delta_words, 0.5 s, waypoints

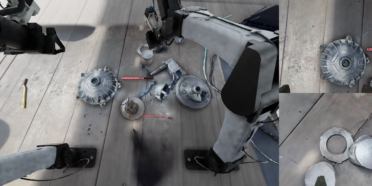R 40 426 443, -41 79 46, 84 13 53, 0. L -291 282 274, 3 89 45, 100 -2 -3, 92. Camera 548, -1 92 39, 100 1 0

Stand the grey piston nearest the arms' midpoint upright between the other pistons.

R right 2 down 5 near 5 tipnear 1 cw 1 open 58 L up 5 away 2 tipaway 1
